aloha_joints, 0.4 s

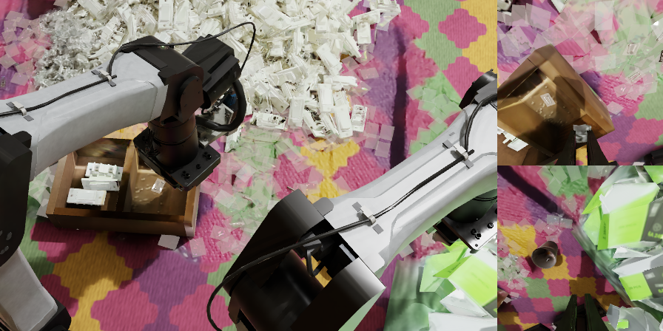R joints -36 99 92 -85 0 -1, 245 -313 182, -2 2 -100, -57 -82 0, 9. L joints -22 96 68 -64 0 5, 264 26 90, -2 1 -100, -45 -89 1, 12. Camera -86 -175 870, 45 13 -88, 28 -96 0
[-0.378, 1.668, 1.186, -1.112, 0.000, 0.082, 0.13, -0.633, 1.719, 1.610, -1.483, -0.006, -0.025, 0.10]

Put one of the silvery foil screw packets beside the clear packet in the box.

[-0.270, 1.610, 1.082, -1.055, 0.000, 0.219, 0.00, -0.633, 1.719, 1.610, -1.483, -0.006, -0.025, 0.09]
